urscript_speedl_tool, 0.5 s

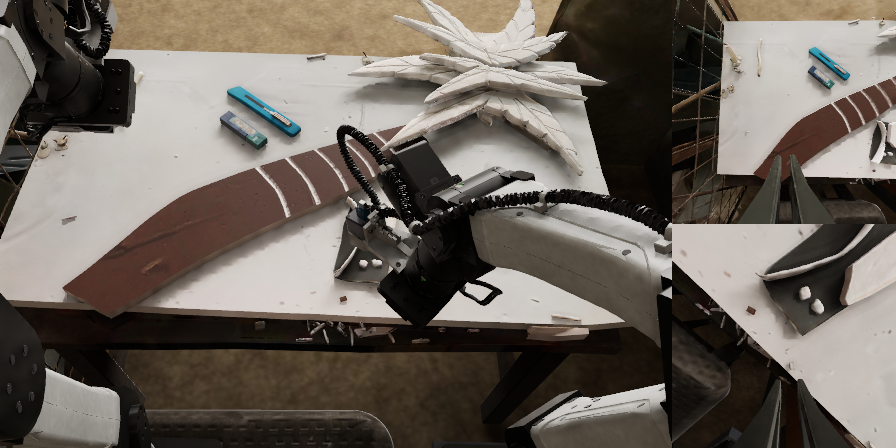R 102 654 311, -12 99 11, 68 1 73, 17. L -243 487 456, 1 89 46, 100 0 -2, 9. Camera 692, 2 84 54, 100 -2 0

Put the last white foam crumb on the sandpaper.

speedl(in_tool([0.004, 0.014, 0.029, 0.01, 0.00, -0.07]), a=5) # right
rq_move(212) # right
speedl(in_tool([0.000, 0.000, 0.000, 0.00, 0.00, 0.00]), a=5) # left
rq_move(232) # left
